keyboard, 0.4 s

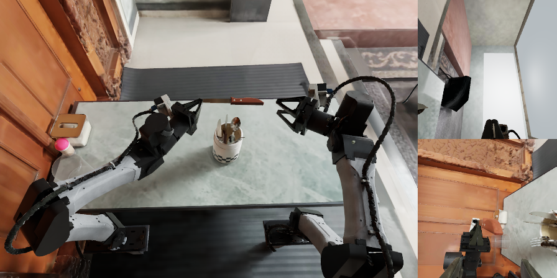R 214 537 425, -79 19 58, 28 96 7, 56. L -22 564 465, 57 -2 82, -3 -100 0, 2. Camera 892, 1 86 51, 100 -1 0

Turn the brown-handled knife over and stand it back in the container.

R> a22 f7 w19 k3 e1 j5 L> d5 s4 x2
